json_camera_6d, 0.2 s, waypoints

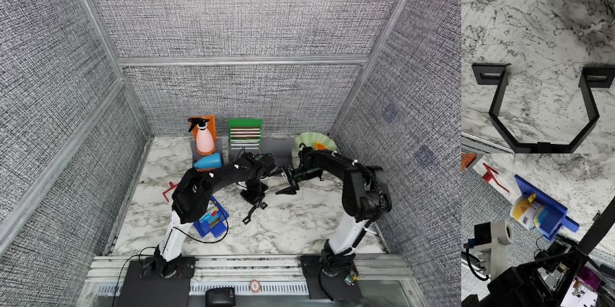R 190 132 826, -88 39 27, 41 91 1, 78. L 112 217 821, 19 78 59, 77 -50 41, 8. Camera 856, -2 -66 -75
{"right": {"position": [0.190, 0.132, 0.826], "rotation": [0.243, -0.119, 0.963, 0.412, 0.911, 0.009], "gripper": 0.078}, "left": {"position": [0.112, 0.217, 0.821], "rotation": [-0.614, -0.373, 0.696, 0.766, -0.496, 0.410], "gripper": 0.008}}

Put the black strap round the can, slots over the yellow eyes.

{"right": {"position": [0.190, 0.132, 0.826], "rotation": [0.242, -0.120, 0.963, 0.411, 0.911, 0.010], "gripper": 0.078}, "left": {"position": [0.108, 0.195, 0.797], "rotation": [-0.614, -0.372, 0.696, 0.766, -0.493, 0.413], "gripper": 0.000}}
